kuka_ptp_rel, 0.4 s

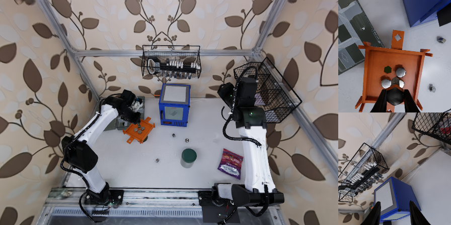R joints 1 76 102 -47 1 47, 377 -304 436, 93 0 -37, -27 -69 -68, 40. L joints -21 103 101 -70 6 0, 372 147 193, 26 -21 -94, -38 -92 9, 24. Camera -127 -61 895, 63 2 -78, 1 -100 -2

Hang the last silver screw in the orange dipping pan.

R: PTP_REL {A1 -0.06, A2 -0.05, A3 -0.02, A4 -0.04, A5 -0.04, A6 -0.01}
R: GRIP(39.8)
L: PTP_REL {A1 -0.18, A2 0.49, A3 -0.57, A4 1.55, A5 -1.80, A6 0.90}
L: GRIP(0.0)
